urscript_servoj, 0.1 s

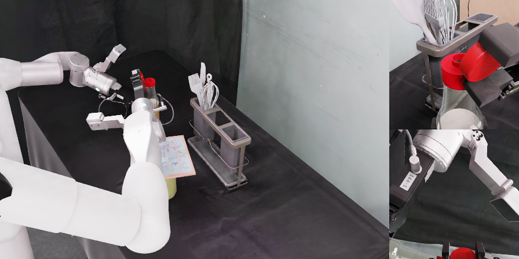R joints 55 15 -81 -77 -52 -1 -10, 481 214 222, 39 92 1, -27 10 96, 30. L joints -18 47 26 -78 -37 0 -46, 512 206 118, 57 -78 -26, -81 -59 0, 45. Camera 0 -828 931, 43 66 -61, 85 -53 1
servoj([0.9544, 0.2543, -1.4160, -1.3410, -0.9134, -0.0131, -0.1714]) # right
rq_move(146) # right
servoj([-0.3212, 0.8121, 0.4451, -1.3559, -0.6496, 0.0053, -0.8067]) # left
rq_move(91) # left

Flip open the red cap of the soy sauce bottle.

servoj([0.9525, 0.2530, -1.4193, -1.3352, -0.9144, -0.0138, -0.1760]) # right
rq_move(92) # right
servoj([-0.3221, 0.8123, 0.4447, -1.3562, -0.6506, 0.0028, -0.8062]) # left
rq_move(165) # left
